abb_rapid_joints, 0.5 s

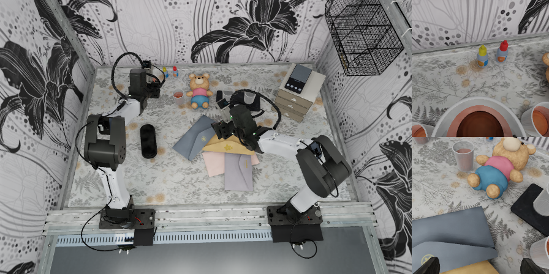R joints 35 94 48 10 0 1, 362 -49 115, 66 47 -59, 57 -82 0, 76. L joints -6 114 74 5 3 0, 547 235 132, 82 -13 -56, -16 -99 -1, 49. Camera -166 21 995, 46 -1 -89, -3 -100 0
T_ROB_R: MoveAbsJ [35.5,93.6,48.0,9.5,0.5,0.9], vmax, fine, tool0;
T_ROB_R: g_MoveTo 75.8;
T_ROB_L: MoveAbsJ [-6.3,113.7,74.3,4.7,3.3,0.2], vmax, fine, tool0;
T_ROB_L: g_MoveTo 49.1;

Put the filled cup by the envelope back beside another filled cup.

T_ROB_R: g_MoveTo 76.2;
T_ROB_L: MoveAbsJ [-5.7,128.6,77.7,13.3,9.9,4.5], vmax, fine, tool0;
T_ROB_L: g_MoveTo 47.5;
